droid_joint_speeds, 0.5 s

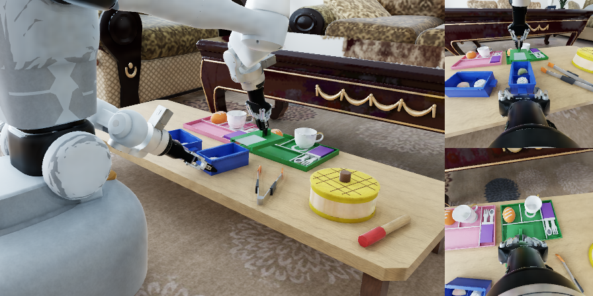R joints 18 69 -65 66 137 -25 57, 649 -115 262, 33 -4 -94, -15 -99 -1, 12. L joints 32 -68 55 -98 -58 4 -68, 427 -74 204, 80 -18 -57, -22 -98 0, 76. Camera -434 -880 733, 70 61 -37, 66 -75 1

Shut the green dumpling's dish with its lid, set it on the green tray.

[0.03, -0.02, -0.08, 0.07, 0.10, 0.16, 0.04, 1.00, 0.00, 0.00, 0.00, 0.00, 0.00, 0.00, 0.00, 0.65]
